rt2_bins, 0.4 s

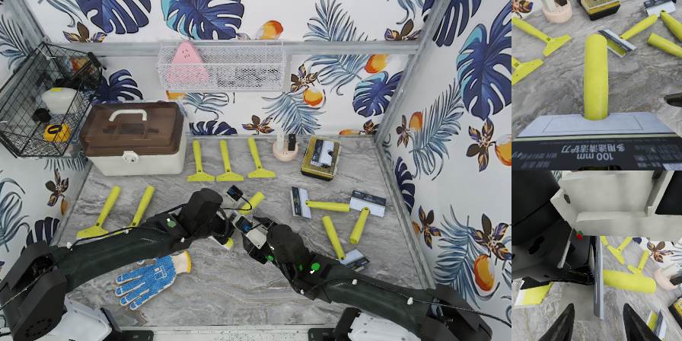R 252 -54 164, 74 54 -39, 67 -62 41, 50. L 291 -7 137, 52 -52 -68, -71 -71 1, 23. Camera -128 -61 883, 62 -1 -78, -1 -100 0

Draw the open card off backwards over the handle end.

0 134 132 124 127 128 127 117 128 128 128 128 128 128 255
